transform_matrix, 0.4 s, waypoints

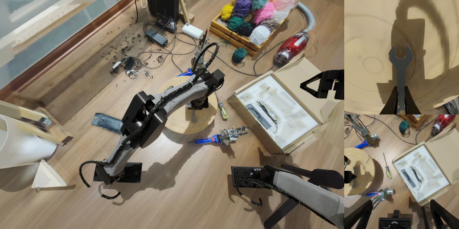R 278 -351 438, 49 1 -87, 2 -100 0, 93. L 310 -35 149, -2 1 -100, 2 -100 -1, 13. Camera 77 57 762, 31 3 -95, 3 -100 -2
right matrix: 0.870 0.022 0.493 0.278 0.019 -1.000 0.010 -0.351 0.493 0.000 -0.870 0.438; gripper: 0.093
left matrix: 1.000 0.020 -0.018 0.310 0.020 -1.000 0.011 -0.035 -0.018 -0.012 -1.000 0.149; gripper: 0.013

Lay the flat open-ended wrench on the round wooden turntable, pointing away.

left matrix: 1.000 0.009 -0.018 0.309 0.009 -1.000 0.021 -0.036 -0.018 -0.021 -1.000 0.148; gripper: 0.000
